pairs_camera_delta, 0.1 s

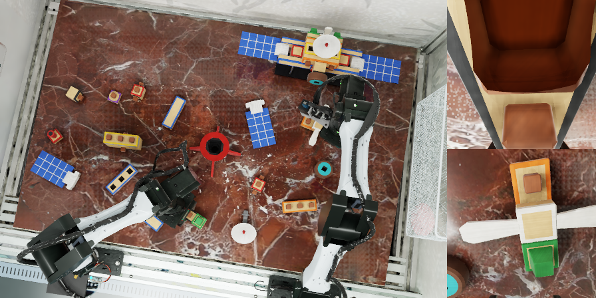R 299 -49 1306, 1 13 99, 51 -85 11, 37. L -100 178 1319, 30 35 89, 55 -83 14, 31. Camera 1361, 0 -17 -98

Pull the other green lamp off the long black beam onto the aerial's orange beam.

R: position x=-37 y=-11 z=-21 rotation rx=+13.3 ry=+2.7 rz=+16.8 grip=+4 | L: position x=+9 y=-45 z=-61 rotation rx=+8.4 ry=+6.4 rz=-3.2 grip=-31
